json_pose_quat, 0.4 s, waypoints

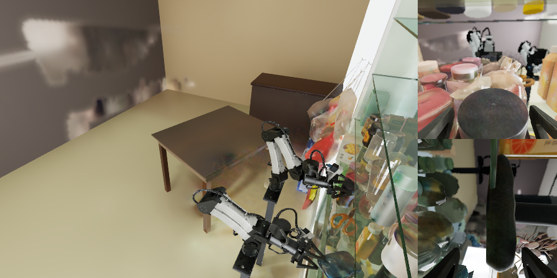R 270 -238 266, 99 -6 -12, 12 0 99, 69. L 338 138 369, 99 0 12, 0 -100 -1, 87. Camera 129 -884 1160, -39 74 -54, 89 46 0
{"right": {"position": [0.270, -0.238, 0.266], "rotation": [0.486, 0.544, 0.512, 0.453], "gripper": 0.069}, "left": {"position": [0.338, 0.138, 0.369], "rotation": [0.004, -0.663, 0.002, -0.748], "gripper": 0.087}}

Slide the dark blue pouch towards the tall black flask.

{"right": {"position": [0.271, -0.238, 0.273], "rotation": [0.493, 0.533, 0.505, 0.466], "gripper": 0.046}, "left": {"rotation": [0.003, -0.663, 0.002, -0.748], "gripper": 0.088}}
